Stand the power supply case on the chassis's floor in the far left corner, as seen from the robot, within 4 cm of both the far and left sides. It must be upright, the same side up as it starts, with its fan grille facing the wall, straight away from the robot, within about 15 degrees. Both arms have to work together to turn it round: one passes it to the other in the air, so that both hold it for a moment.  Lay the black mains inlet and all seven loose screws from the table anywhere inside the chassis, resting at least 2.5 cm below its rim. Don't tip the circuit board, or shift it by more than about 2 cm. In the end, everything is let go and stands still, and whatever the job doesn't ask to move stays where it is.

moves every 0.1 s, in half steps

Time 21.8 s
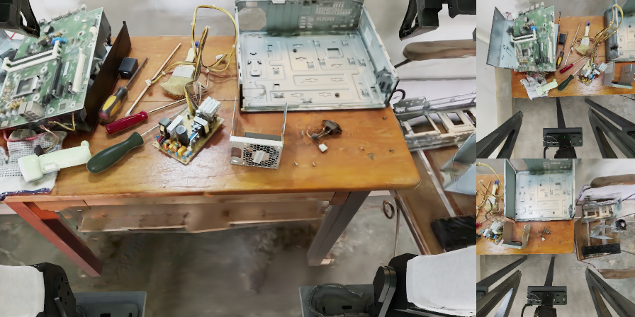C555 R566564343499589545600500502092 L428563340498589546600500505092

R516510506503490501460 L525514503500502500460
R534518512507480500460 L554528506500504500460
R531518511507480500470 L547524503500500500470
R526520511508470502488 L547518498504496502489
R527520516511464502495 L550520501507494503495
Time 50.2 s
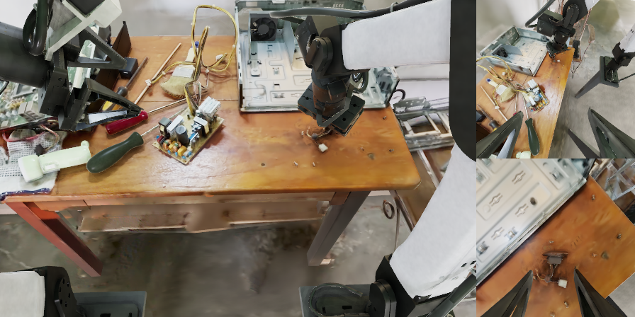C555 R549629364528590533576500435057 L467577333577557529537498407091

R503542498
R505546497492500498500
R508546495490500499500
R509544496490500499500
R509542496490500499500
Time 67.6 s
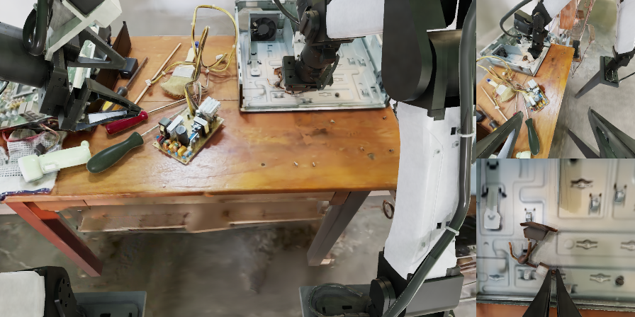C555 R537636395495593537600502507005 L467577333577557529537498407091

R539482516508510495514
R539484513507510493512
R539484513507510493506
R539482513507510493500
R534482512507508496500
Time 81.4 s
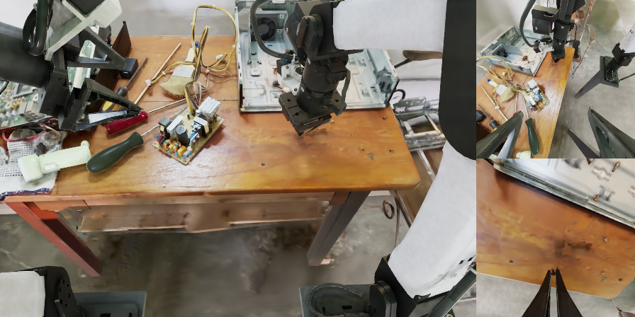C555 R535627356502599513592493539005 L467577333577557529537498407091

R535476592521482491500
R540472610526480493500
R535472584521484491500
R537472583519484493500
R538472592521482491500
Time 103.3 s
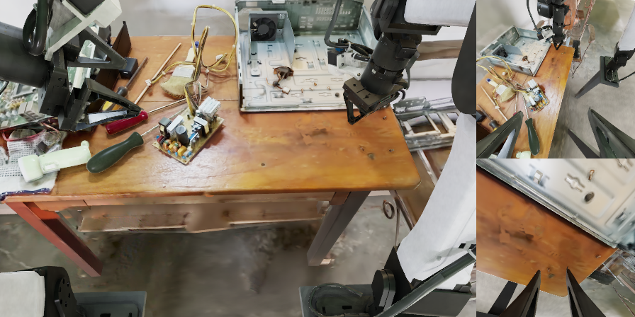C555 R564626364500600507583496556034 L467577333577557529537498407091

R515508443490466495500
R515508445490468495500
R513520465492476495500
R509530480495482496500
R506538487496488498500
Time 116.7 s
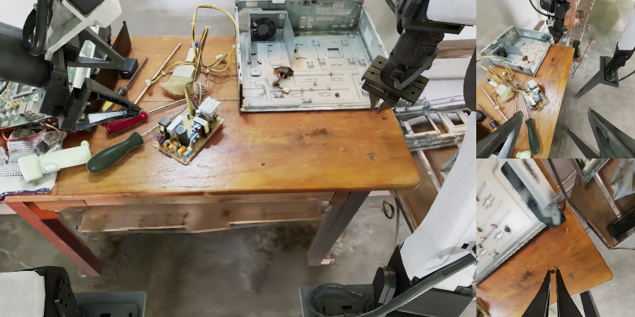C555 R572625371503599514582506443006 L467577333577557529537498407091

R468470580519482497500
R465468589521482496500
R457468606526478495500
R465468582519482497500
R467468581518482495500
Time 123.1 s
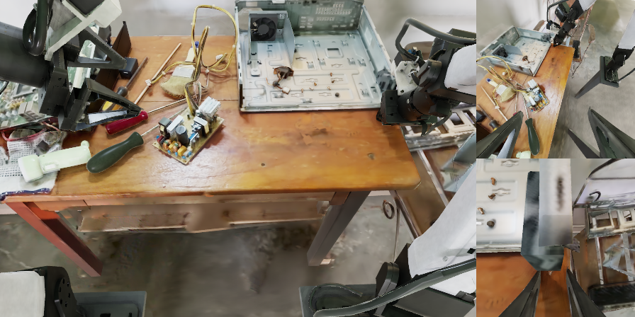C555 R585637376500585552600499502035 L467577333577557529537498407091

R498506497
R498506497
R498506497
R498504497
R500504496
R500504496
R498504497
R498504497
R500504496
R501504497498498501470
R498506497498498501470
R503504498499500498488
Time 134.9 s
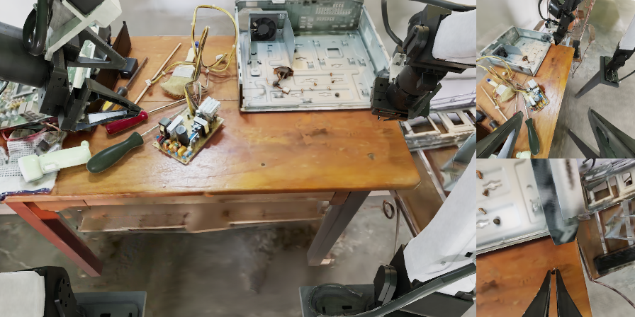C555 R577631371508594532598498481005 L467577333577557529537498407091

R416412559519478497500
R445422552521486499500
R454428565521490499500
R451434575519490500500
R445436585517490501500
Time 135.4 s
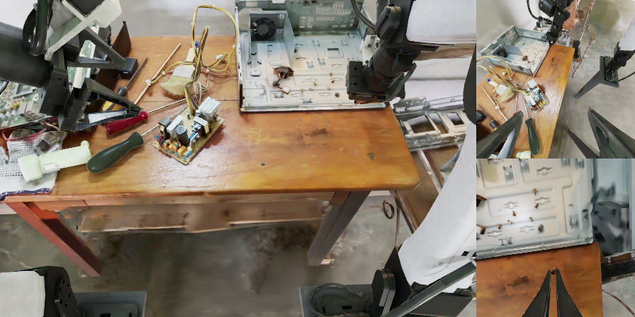C555 R565626378504593535600498492005 L467577333577557529537498407091

R439454587513488501500
R446462590511488502500
R453462590513490501500
R462484577513492501500
R466510565514492503500
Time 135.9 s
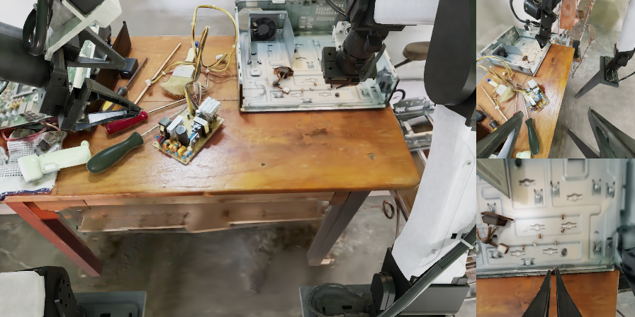C555 R555628390501594535600499500005 L467577333577557529537498407091

R478506550513496501500
R483514537513496501500
R487516535514496503500
R489510524511498502500
R491506508
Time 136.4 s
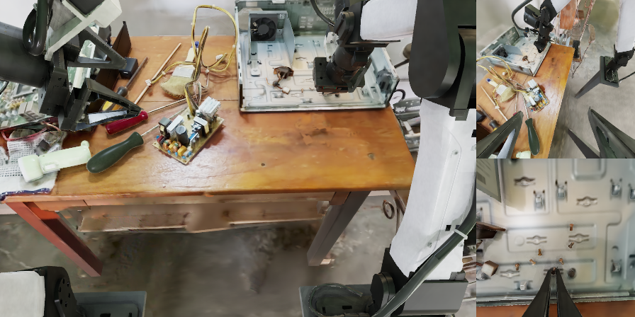C555 R554636394501592538600499501005 L467577333577557529537498407091

R490488511506498501514
R490486511506498501511
R490486511506498501506
R490486511
R492486510
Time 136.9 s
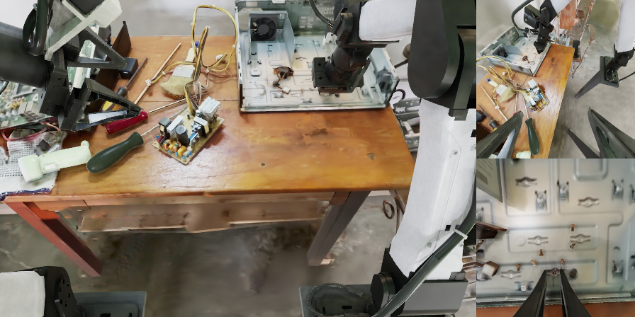C555 R553636395501592539600499502017 L467577333577557529537498407091

R494486509
R497458509
R497430509
R496398486501498502540
R495366470506498501540
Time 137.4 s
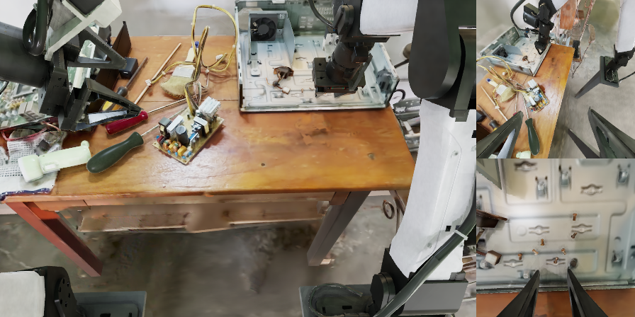C555 R553634389501595531600498502046 L467577333577557529537498407091

R494350449510500501540
R493348441513500501536
R492368422507500500524
R495394403498502501507
R497432436
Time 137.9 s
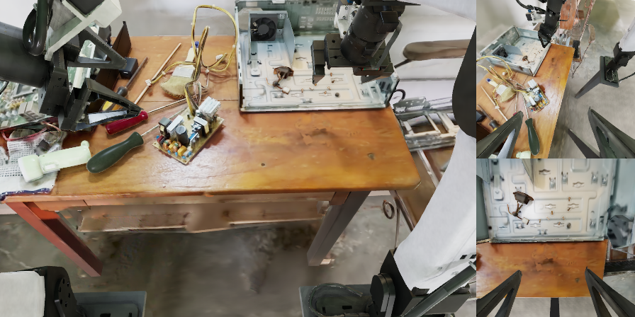C555 R552610375500595530600499503091 L467577333577557529537498407091

R499456469
R501478490
R501486490
R501486490
R501486490
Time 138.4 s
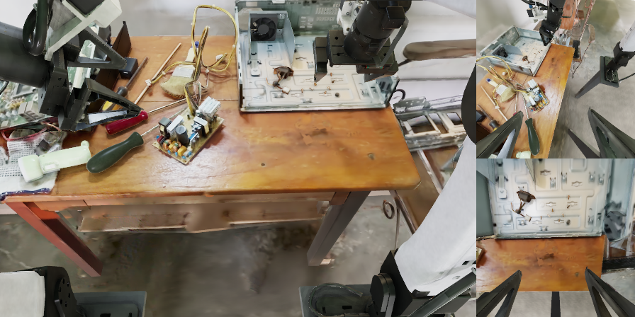C555 R551608373500595531600499502091 L467577333577557529537498407091

R500484493
R500484496
R499490498
hold
hold
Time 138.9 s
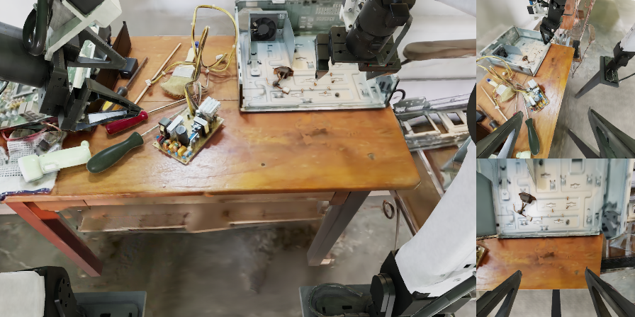C555 R551606372500595532600499502091 L467577333577557529537498407091

hold
hold
hold
hold
hold
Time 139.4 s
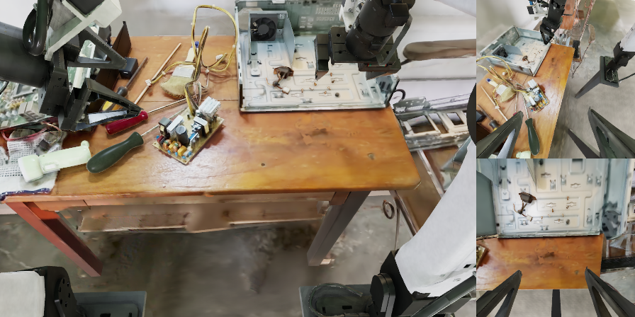C555 R551606372500595532600499502091 L467577333577557529537498407091

hold
hold
hold
hold
hold
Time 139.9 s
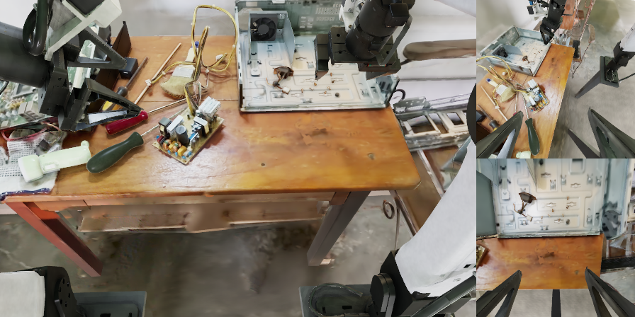C555 R551606372500595532600499502091 L467577333577557529537498407091

done
